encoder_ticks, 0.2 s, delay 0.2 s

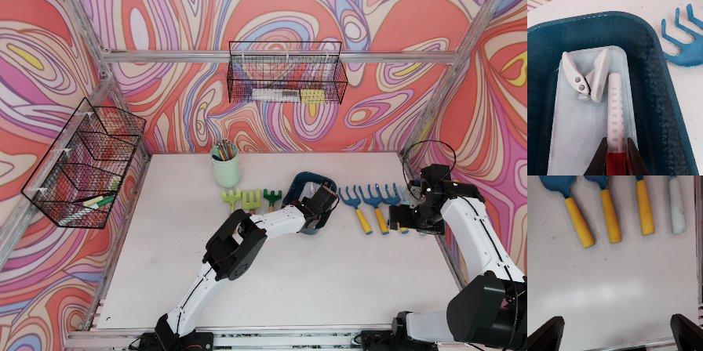R joints -10 80 72 -68 0 -1, 277 -356 176, 22 -4 -97, -18 -98 0, 96. L joints -51 135 103 -15 -19 -11, 424 -126 52, 64 -28 -71, -50 -86 -11, 17. Camera -123 67 899, 64 -1 -77, -1 -100 0
1935,2958,2862,1270,2048,2039,96,1473,3588,3217,1875,1836,1922,17

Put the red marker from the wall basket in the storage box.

1935,2958,2862,1270,2048,2039,96,1473,3583,3214,1893,1838,1921,0
